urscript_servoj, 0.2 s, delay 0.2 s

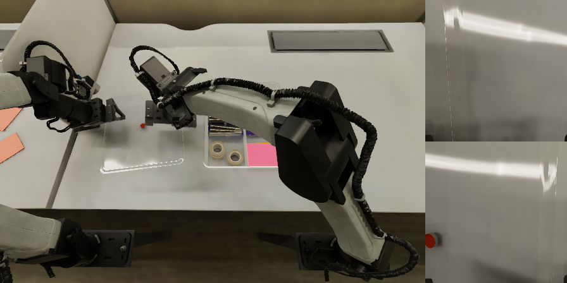R joints 52 139 116 -41 -1 47, 352 145 49, 26 36 -90, 14 -93 -34, 93. L joints 12 103 59 -32 17 0, 357 340 37, 30 -23 -93, 14 -95 28, 94. Camera 51 1 548, 42 1 -91, 1 -100 -1
servoj([0.9080, 2.4231, 2.0210, -0.7111, -0.0229, 0.8201]) # right
rq_move(2) # right
servoj([0.2144, 1.7914, 1.0289, -0.5576, 0.2907, 0.0007]) # left
rq_move(1) # left

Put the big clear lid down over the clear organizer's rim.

servoj([0.9025, 2.4394, 1.9879, -0.6808, -0.0368, 0.8029]) # right
rq_move(0) # right
servoj([0.2142, 1.7924, 0.9965, -0.5178, 0.2916, -0.0083]) # left
